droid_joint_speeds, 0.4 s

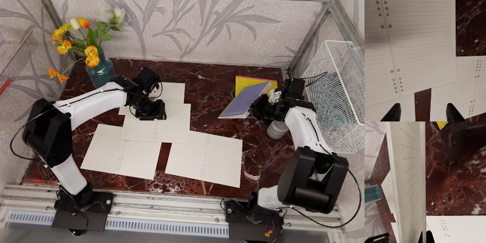R joints -12 81 58 -38 -34 35, 346 -279 166, 53 47 -71, -40 -59 -70, 2. L joints -32 99 76 -46 11 -31, 311 65 123, 19 -35 -92, -10 -94 33, 51. Camera -162 -43 860, 53 2 -85, 6 -100 2

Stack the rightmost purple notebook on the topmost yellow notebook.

[0.10, 0.18, 0.04, 0.45, 0.30, 0.54, 1.00, 0.39, 0.21, 0.15, -0.33, 0.00, 0.56, 0.40]
